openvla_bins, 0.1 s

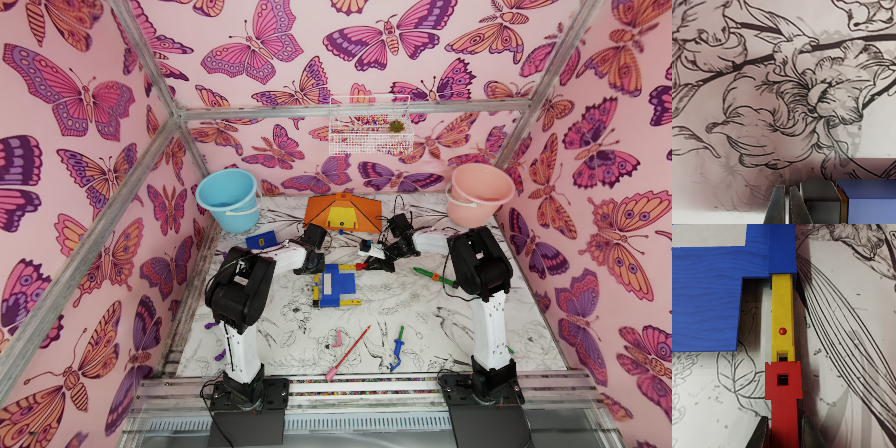R 111 147 980, -69 46 55, -2 -78 63, 17. L -86 152 978, 0 29 96, 100 -4 1, 2. Camera 872, -2 -63 -78

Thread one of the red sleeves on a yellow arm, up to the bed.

124 128 128 128 128 128 45 129 128 127 128 128 128 7
